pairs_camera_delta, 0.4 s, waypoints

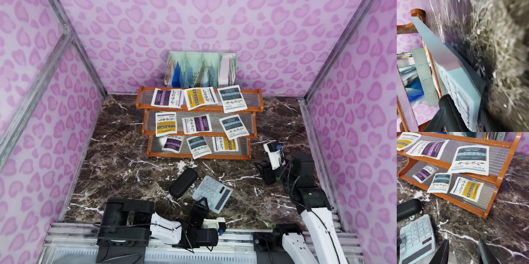R 235 116 832, -44 -28 85, 88 -32 36, 34. L 19 301 926, 30 -44 85, -22 83 51, 39. Camera 973, -1 -53 -85

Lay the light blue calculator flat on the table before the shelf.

R: position x=+0 y=+0 z=+0 rotation rx=+0.0 ry=-0.1 rz=+0.0 | L: position x=-15 y=+11 z=-46 rotation rx=+1.5 ry=+2.1 rz=-3.4 grip=-1
